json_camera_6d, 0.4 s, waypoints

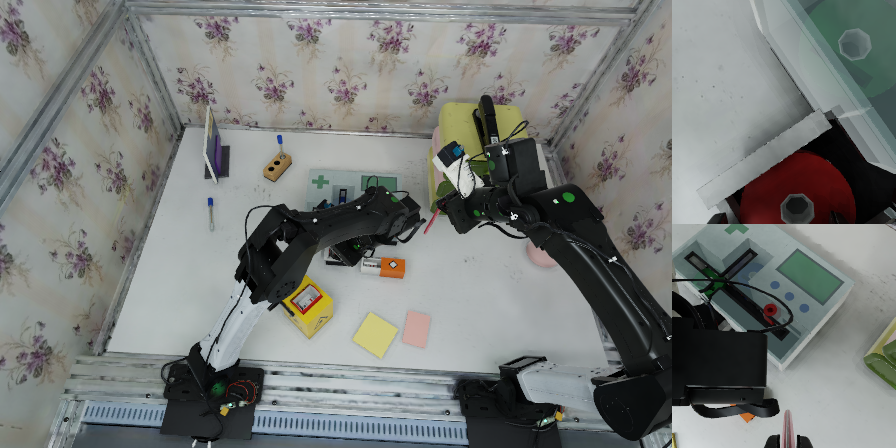R 208 -40 764, -41 -7 91, 80 -51 32, 6. L 11 56 950, -42 23 88, 60 -65 46, 46. Camera 885, 1 -54 -84
{"right": {"position": [0.208, -0.040, 0.764], "rotation": [-0.447, -0.855, -0.264, 0.796, -0.515, 0.318], "gripper": 0.006}, "left": {"position": [0.011, 0.056, 0.950], "rotation": [-0.681, -0.720, -0.137, 0.600, -0.655, 0.460], "gripper": 0.046}}

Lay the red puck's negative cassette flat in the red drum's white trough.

{"right": {"position": [0.207, -0.040, 0.763], "rotation": [-0.448, -0.854, -0.264, 0.795, -0.515, 0.319], "gripper": 0.000}, "left": {"position": [0.015, 0.050, 0.944], "rotation": [-0.692, -0.708, -0.139, 0.600, -0.672, 0.434], "gripper": 0.046}}
